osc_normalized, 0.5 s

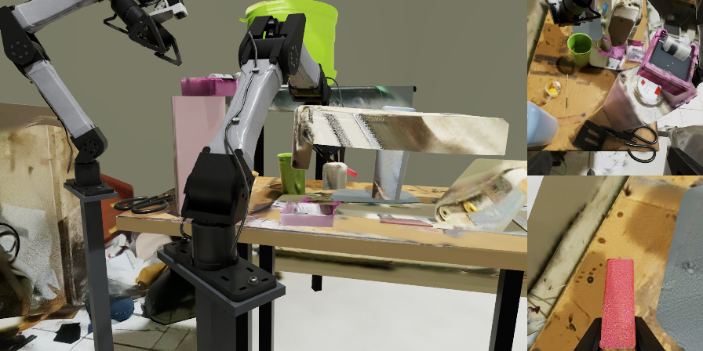R 527 -98 69, 56 -7 -82, -39 -90 -19, 26. L 171 149 345, 34 -65 -68, -77 -61 19, 92. Camera -265 -733 238, 63 75 -20, 77 -64 1

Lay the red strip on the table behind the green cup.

[-0.002, -0.001, 0.006, 0.001, 0.001, 0.000, 0.54, 0.000, 0.000, 0.000, 0.000, 0.000, 0.000, -1.00]
